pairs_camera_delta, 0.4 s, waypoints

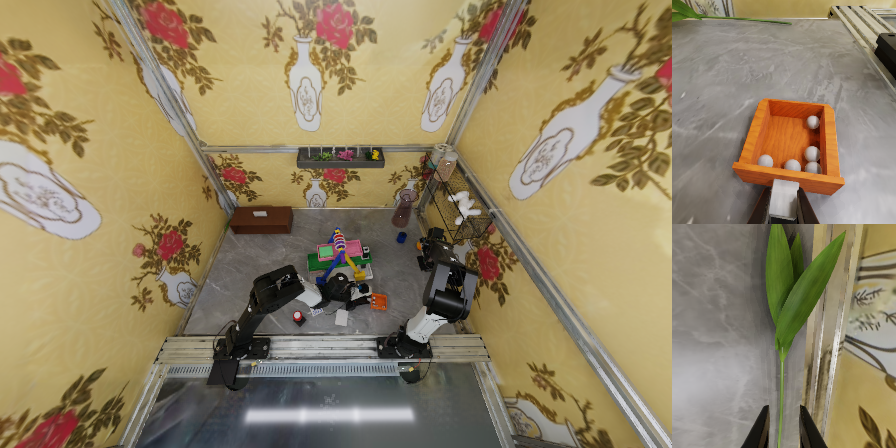R 433 198 905, 38 50 78, 92 -27 -27, 21. L 134 331 868, 91 29 30, -2 75 -66, 17. Camera 893, -1 -65 -76

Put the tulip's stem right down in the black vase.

R: position x=+18 y=+25 z=+39 rotation rx=-0.3 ry=-1.3 rz=-1.5 grip=-1 | L: position x=+0 y=-17 z=-18 rotation rx=+0.4 ry=-0.1 rz=-0.6 grip=-17
